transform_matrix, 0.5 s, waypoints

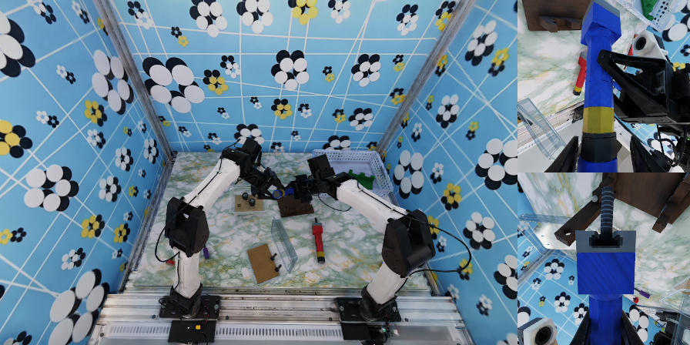R 373 -37 176, 27 68 -69, -82 -22 -53, 26. L 329 1 232, -15 -77 -62, 34 -63 70, 45. Camera -124 65 896, 64 1 -77, 1 -100 0
right matrix: 0.512 -0.816 0.268 0.373 -0.704 -0.220 0.675 -0.037 -0.493 -0.534 -0.687 0.176; gripper: 0.026
left matrix: 0.930 0.336 -0.146 0.329 0.105 -0.627 -0.772 0.001 -0.351 0.703 -0.619 0.232; gripper: 0.045

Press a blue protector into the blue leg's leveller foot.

right matrix: 0.516 -0.807 0.287 0.374 -0.718 -0.225 0.659 -0.041 -0.467 -0.547 -0.695 0.185; gripper: 0.000
left matrix: 0.966 0.236 -0.106 0.303 0.073 -0.640 -0.765 0.051 -0.248 0.731 -0.635 0.276; gripper: 0.046
